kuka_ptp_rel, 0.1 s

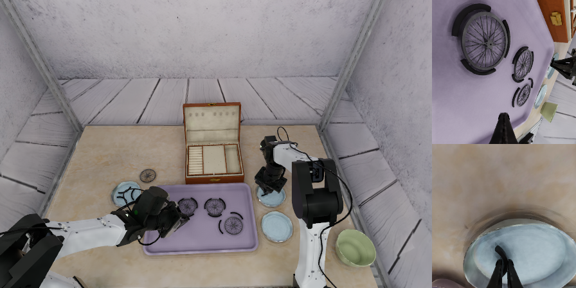R joints 7 121 85 -55 -1 43, 384 -262 16, -2 1 -100, -60 -80 0, 7. L joints -40 86 34 7 15 -76, 255 36 63, 36 -63 -69, 35 -59 72, 0. Camera -120 -51 869, 66 -2 -75, -1 -100 1

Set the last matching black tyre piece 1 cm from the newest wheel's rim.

R: PTP_REL {A1 0.07, A2 -0.82, A3 0.93, A4 -1.74, A5 0.01, A6 0.32}
R: GRIP(2.9)
